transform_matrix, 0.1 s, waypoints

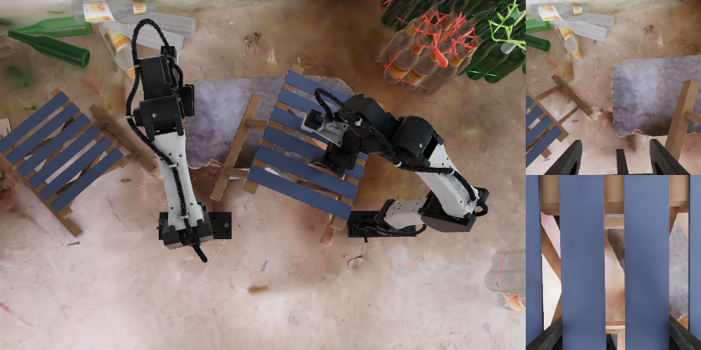R 147 -22 356, 15 49 -86, 93 -37 -5, 83. L 278 317 316, 50 -2 -87, -2 -100 1, 60. Camera -112 204 1290, 20 -9 -98, -2 -100 9
right matrix: 0.344 0.927 0.150 0.147 0.789 -0.372 0.488 -0.022 0.508 -0.050 -0.860 0.356; gripper: 0.083
left matrix: 0.866 -0.020 0.499 0.278 -0.011 -1.000 -0.021 0.317 0.499 0.013 -0.866 0.316; gripper: 0.060

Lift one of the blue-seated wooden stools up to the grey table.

right matrix: 0.437 0.857 0.273 0.203 0.785 -0.511 0.349 -0.043 0.438 0.062 -0.897 0.340; gripper: 0.042
left matrix: 0.866 -0.020 0.499 0.278 -0.011 -1.000 -0.022 0.317 0.499 0.013 -0.866 0.316
